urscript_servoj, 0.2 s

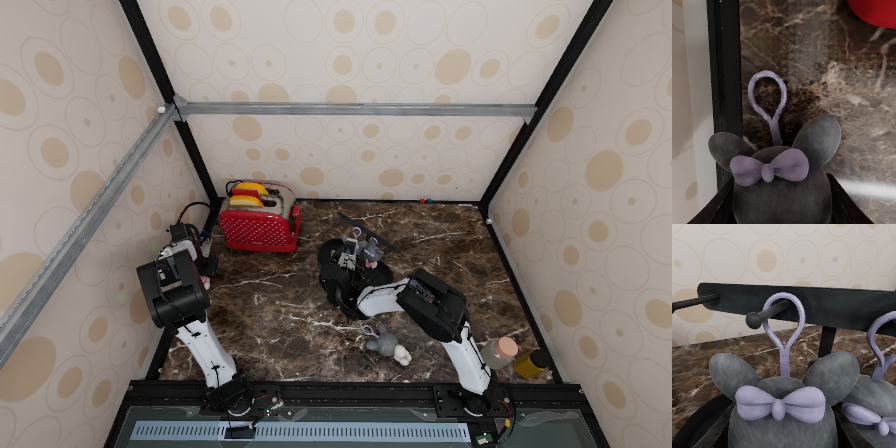R joints 56 127 69 40 71 17, 405 3 123, 95 -28 -10, -29 -96 -1, 58. L joints 29 113 73 -30 1 29, 385 507 27, 32 15 -94, 1 -99 -15, 58. Camera -139 71 893, 65 -1 -76, 0 -100 2
servoj([0.9756, 2.2109, 1.2098, 0.7026, 1.2451, 0.2917]) # right
rq_move(97) # right
servoj([0.4976, 1.9711, 1.2753, -0.5153, 0.0243, 0.5020]) # left
rq_move(98) # left

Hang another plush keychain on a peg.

servoj([0.9669, 2.2160, 1.2066, 0.7325, 1.2157, 0.2760]) # right
rq_move(125) # right
servoj([0.4967, 1.9729, 1.2774, -0.5136, 0.0248, 0.5009]) # left
rq_move(120) # left
